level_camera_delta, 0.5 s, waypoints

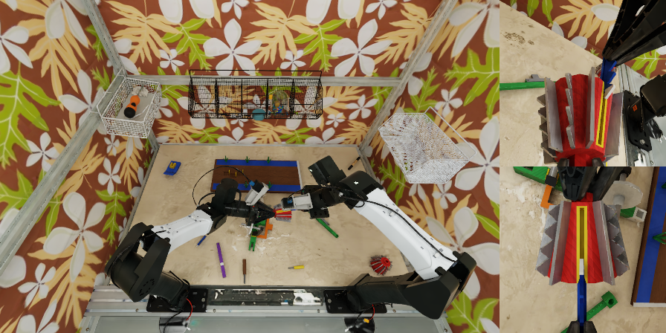R 179 651 350, -36 91 22, -13 -28 95, 4. L 81 691 351, 97 26 1, 13 -48 -87, 16. Camera 874, 1 78 63, 100 -1 0

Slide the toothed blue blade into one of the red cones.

R485504500500500501496 L500500500500500500484
